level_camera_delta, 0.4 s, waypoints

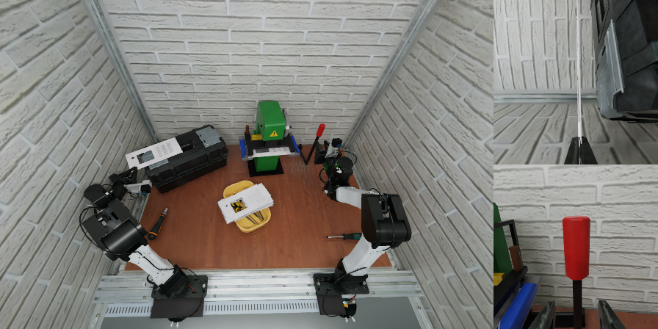R 356 643 631, -13 -9 99, 99 1 13, 35. L -452 686 499, 23 0 97, 0 100 0, 2. Camera 900, 2 79 62, 100 -3 0

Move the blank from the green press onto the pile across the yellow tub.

R491503485498501491510 L500500500500500500498
